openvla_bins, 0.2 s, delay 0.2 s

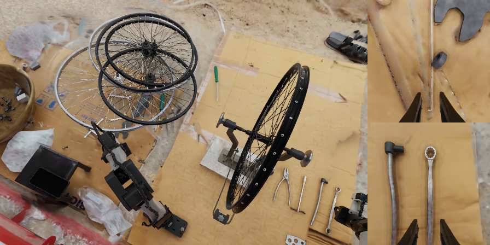R 688 389 901, 21 0 98, 88 43 -19, 30. L -320 156 1052, -17 13 98, 85 -47 21, 26. Camera 1040, 0 -41 -91

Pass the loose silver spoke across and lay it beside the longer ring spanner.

128 128 128 128 128 128 83 128 129 130 128 128 127 71
